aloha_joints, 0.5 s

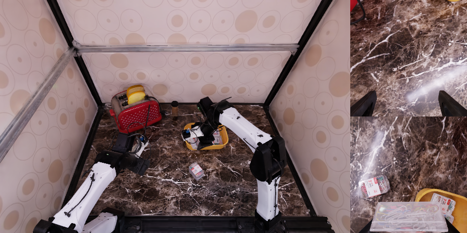R joints 29 117 108 -73 -22 -79, 340 -43 161, -6 39 -92, 94 32 8, 68. L joints -15 62 48 -49 6 14, 242 221 148, 41 -22 -88, -49 -87 -1, 87. Camera -123 64 895, 65 -1 -76, 0 -100 0
[-0.263, 1.082, 0.831, -0.853, 0.106, 0.241, 0.93, 0.514, 2.040, 1.893, -1.277, -0.376, -1.386, 0.72]

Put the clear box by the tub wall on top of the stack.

[0.077, 1.053, 0.886, -0.972, 0.252, 0.501, 0.93, 0.638, 1.936, 1.808, -1.329, -0.160, -1.342, 0.60]
